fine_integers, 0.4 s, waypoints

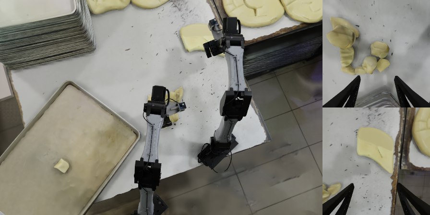R 337 -524 167, 34 -13 -93, -35 -94 0, 95. L 272 -136 96, -8 -16 -98, -90 43 0, 73. Camera 96 46 1459, 15 -15 -98, -68 -73 0
33687,-52419,16718,29771,-5320,5540,9460,27172,-13562,9595,15893,-25280,1494,7279

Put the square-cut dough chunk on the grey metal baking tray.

33658,-52434,16705,29760,-5323,5516,9460,25795,-15728,9498,14460,-25855,1221,7384
